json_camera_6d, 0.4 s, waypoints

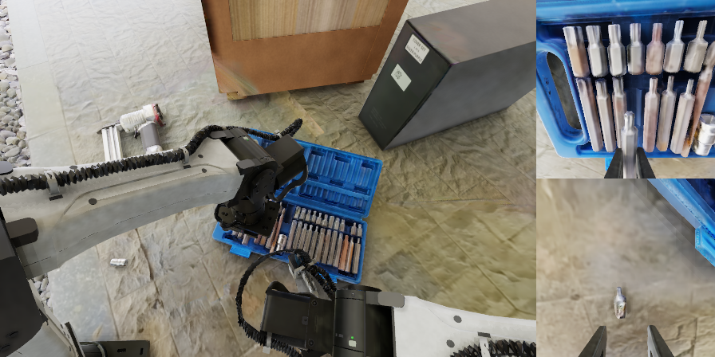R 87 257 461, -2 43 90, 93 -33 18, 32. L -37 103 528, -3 51 86, 95 29 -14, 11. Camera 566, 1 -49 -87
{"right": {"position": [0.087, 0.257, 0.461], "rotation": [-0.373, -0.840, 0.394, 0.928, -0.328, 0.178], "gripper": 0.032}, "left": {"position": [-0.037, 0.103, 0.528], "rotation": [0.324, -0.809, 0.491, 0.945, 0.293, -0.141], "gripper": 0.011}}

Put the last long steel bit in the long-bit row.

{"right": {"position": [0.078, 0.252, 0.462], "rotation": [-0.386, -0.858, 0.339, 0.921, -0.335, 0.201], "gripper": 0.033}, "left": {"position": [-0.029, 0.100, 0.523], "rotation": [0.291, -0.819, 0.494, 0.956, 0.261, -0.131], "gripper": 0.000}}
